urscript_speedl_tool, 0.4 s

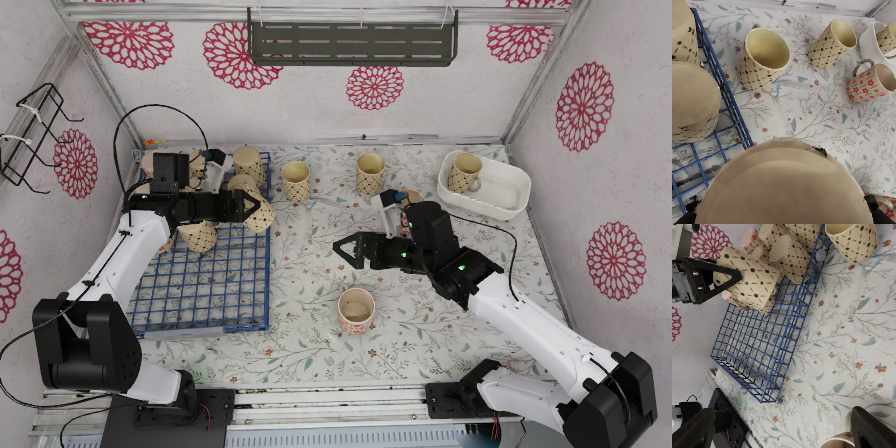R 41 680 367, -77 49 40, 63 67 39, 91. L -202 714 490, 56 66 50, 83 -44 -35, 76. Camera 913, 1 85 52, 100 -1 0

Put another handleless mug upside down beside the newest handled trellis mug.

speedl(in_tool([-0.085, 0.011, -0.015, -0.31, -0.15, -0.51]), a=5) # right
rq_move(1) # right
speedl(in_tool([-0.035, -0.071, -0.003, 0.49, -0.23, 0.43]), a=5) # left
rq_move(157) # left
